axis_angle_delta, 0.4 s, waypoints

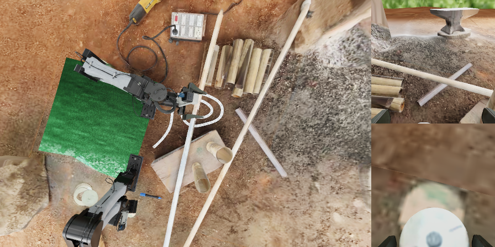R 20 -468 34, 13 -59 -80, -97 -26 3, 73. L 286 210 405, 99 8 -14, 8 -100 -1, 92. Camera 244 98 957, -1 5 -100, 97 24 0

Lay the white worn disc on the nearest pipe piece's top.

right position: 0.0 1.1 -1.1; rotation: 0.98 0.18 0.02 2.9; gripper: 5.6
left position: 0.0 0.0 0.0; gripper: 9.2
